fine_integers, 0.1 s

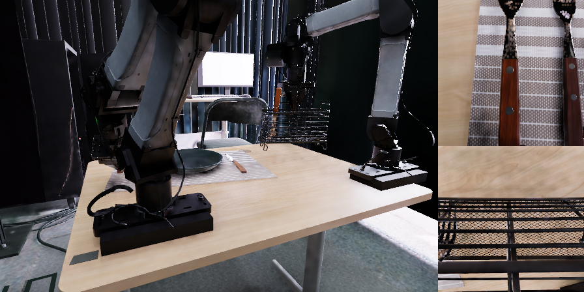R 237 -184 169, -2 -1 -100, -33 -94 2, 1. L 238 358 47, 64 -5 -77, -12 -99 -3, 14. Camera -423 365 249, 89 -38 -24, -39 -92 0
23733,-18357,16893,30833,-5310,-274,98,23823,35840,4668,29343,-1899,10652,1434

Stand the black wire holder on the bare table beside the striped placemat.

20573,-17831,16890,31038,-1365,-303,0,23818,35862,4667,29349,-1894,10653,0
